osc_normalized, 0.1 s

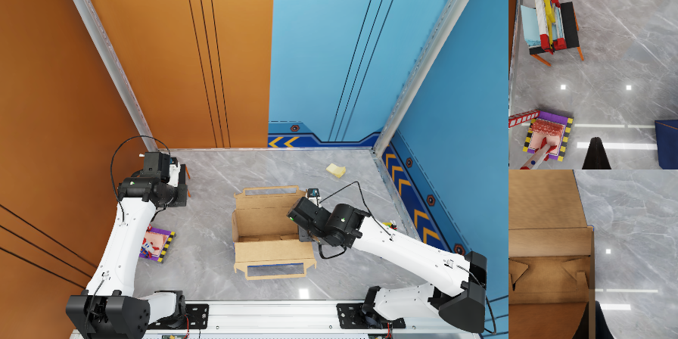R 212 -118 188, 51 0 -86, 2 -100 1, 3. L 297 305 236, 50 -1 -87, -1 -100 0, 0. Camera -135 49 875, 65 1 -76, 0 -100 -1

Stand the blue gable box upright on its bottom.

[0.003, 0.000, 0.001, 0.004, -0.001, 0.000, 1.00, 0.000, 0.000, 0.000, 0.000, 0.000, 0.000, 1.00]
